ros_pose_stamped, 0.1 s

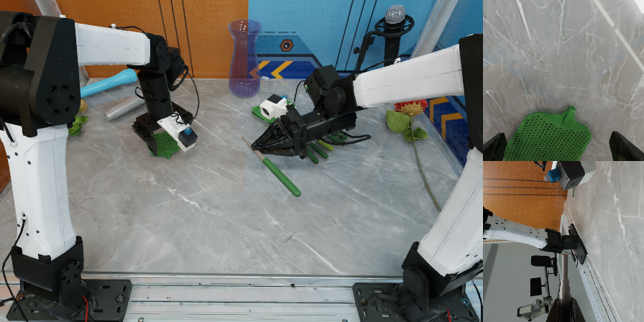R 242 -31 155, -29 93 -22, 11 -20 -97, 9. L 367 193 48, -4 0 -100, -72 69 2, 84. Camera -157 -1 541, 68 1 -73, 1 -100 0
right_pose: {position: {x: 0.2417, y: -0.0308, z: 0.1551}, orientation: {x: -0.769, y: -0.138, z: 0.080, w: 0.619}}
right_gripper: {position: 0.0087}
left_pose: {position: {x: 0.3670, y: 0.1927, z: 0.0479}, orientation: {x: 0.394, y: -0.919, z: -0.005, w: 0.018}}
left_gripper: {position: 0.0842}

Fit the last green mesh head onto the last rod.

right_pose: {position: {x: 0.2415, y: -0.0309, z: 0.1552}, orientation: {x: -0.769, y: -0.139, z: 0.079, w: 0.619}}
right_gripper: {position: 0.0000}
left_pose: {position: {x: 0.3782, y: 0.1808, z: 0.0387}, orientation: {x: 0.378, y: -0.926, z: -0.003, w: 0.013}}
left_gripper: {position: 0.0853}
